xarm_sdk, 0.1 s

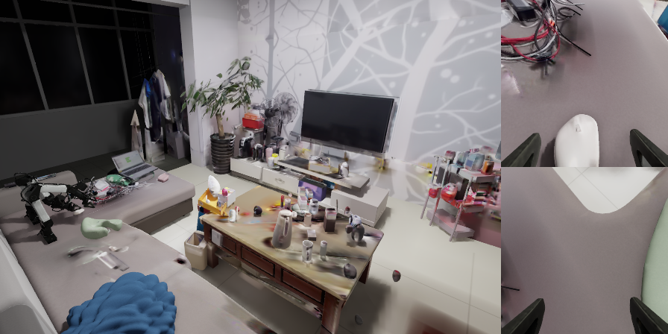R 375 -221 157, 58 -20 -79, -57 -79 -22, 81. L 301 0 74, 87 -5 -49, 0 -99 10, 83. Camera -313 -2601 1367, 71 59 -39, 64 -77 0
right.set_servo_cartesian([375.4, -221.5, 157.1, -164.5, -34.8, -44.8])
right.set_gripper_position(733)
left.set_servo_cartesian([300.7, -0.5, 73.8, 168.3, -59.8, 10.3])
left.set_gripper_position(751)

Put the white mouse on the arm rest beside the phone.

right.set_servo_cartesian([375.4, -221.4, 157.0, -164.5, -34.8, -44.8])
right.set_gripper_position(741)
left.set_servo_cartesian([298.2, -0.5, 51.6, 175.6, -56.7, 4.1])
left.set_gripper_position(742)
